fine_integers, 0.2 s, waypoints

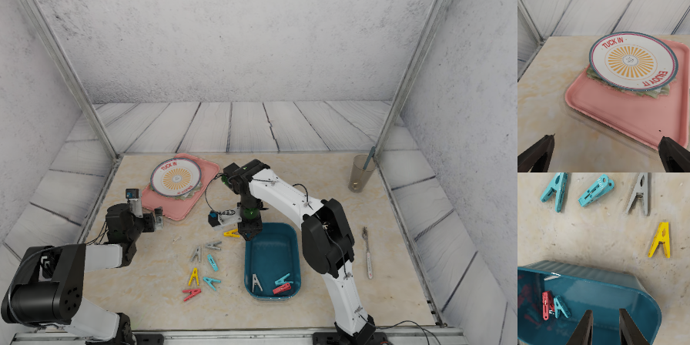R 280 -23 119, -14 9 -99, 98 12 -13, 26. L 390 326 89, 89 5 -45, 4 -100 -2, 93. Camera -153 -57 875, 67 0 -74, -1 -100 0
27955,-2318,11888,-19760,-22187,415,2627,38987,32632,8899,-26461,-433,-16191,9345

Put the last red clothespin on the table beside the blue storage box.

22601,-7813,13080,-18800,-23396,1072,2616,38991,32625,8907,-26455,-430,-16211,9414
